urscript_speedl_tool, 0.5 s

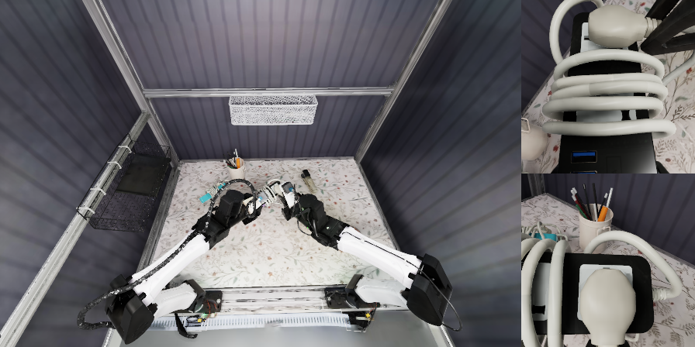R 83 663 414, -50 35 79, 81 -13 57, 12. L -22 663 389, 53 51 68, 53 43 -73, 49. Camera 912, 0 78 63, 100 1 0

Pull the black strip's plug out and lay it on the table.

speedl(in_tool([0.003, 0.001, -0.004, 0.13, 0.03, 0.09]), a=5) # right
rq_move(255) # right
speedl(in_tool([0.001, 0.000, 0.000, 0.00, 0.00, 0.01]), a=5) # left
rq_move(236) # left
